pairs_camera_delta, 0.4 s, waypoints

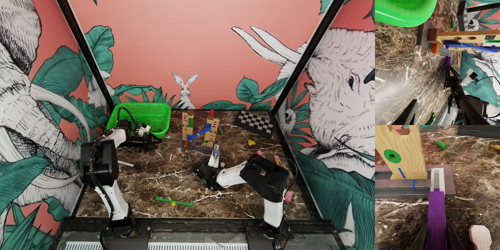R 144 207 937, 23 -31 92, 96 22 -17, 22. L -158 102 892, 86 16 49, 48 -59 -65, 55. Camera 879, 1 -64 -77

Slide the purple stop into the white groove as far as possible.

R: position x=+2 y=-7 z=+6 rotation rx=+0.2 ry=+0.4 rz=-0.7 grip=-22 | L: position x=+0 y=+0 z=+0 rotation rx=-0.1 ry=-0.1 rz=+0.0 grip=+1
